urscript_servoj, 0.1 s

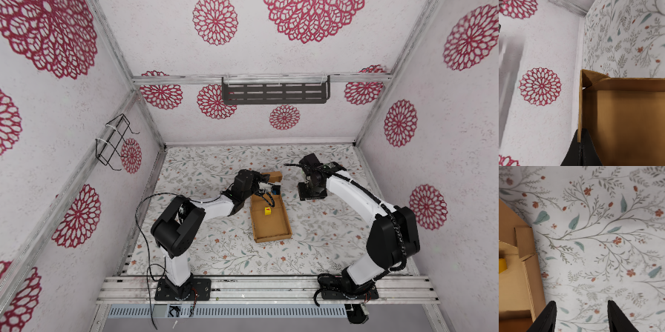R joints 22 93 76 -61 4 18, 321 -188 133, 24 1 -97, 7 -100 1, 49. L joints -36 106 58 30 5 72, 412 -25 155, 70 -64 -32, -44 -5 -89, 2. Camera -126 41 891, 63 1 -78, -1 -100 -2
servoj([0.3793, 1.6315, 1.3303, -1.0605, 0.0644, 0.3107]) # right
rq_move(121) # right
servoj([-0.6326, 1.8550, 1.0059, 0.5250, 0.0850, 1.2491]) # left
rq_move(249) # left

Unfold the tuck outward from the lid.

rq_move(118) # right
servoj([-0.5933, 1.8180, 1.1049, 0.2560, 0.1802, 1.1242]) # left
rq_move(255) # left
